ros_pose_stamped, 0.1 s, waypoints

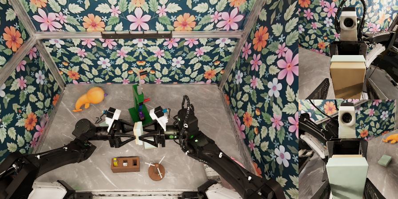R 197 -32 285, 5 99 -13, 92 -9 -37, 52. L 199 5 286, -4 -99 11, -92 8 38, 59. Camera -125 -60 885, 64 0 -77, -1 -100 -1
right_pose: {position: {x: 0.1967, y: -0.0317, z: 0.2847}, orientation: {x: -0.633, y: -0.404, z: -0.381, w: 0.540}}
right_gripper: {position: 0.0519}
left_pose: {position: {x: 0.1995, y: 0.0047, z: 0.2857}, orientation: {x: 0.546, y: -0.383, z: 0.404, w: 0.627}}
left_gripper: {position: 0.0594}

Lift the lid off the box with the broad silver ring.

right_pose: {position: {x: 0.1963, y: -0.0318, z: 0.2854}, orientation: {x: -0.634, y: -0.405, z: -0.381, w: 0.537}}
right_gripper: {position: 0.0495}
left_pose: {position: {x: 0.1984, y: 0.0049, z: 0.2873}, orientation: {x: 0.545, y: -0.383, z: 0.405, w: 0.626}}
left_gripper: {position: 0.0482}
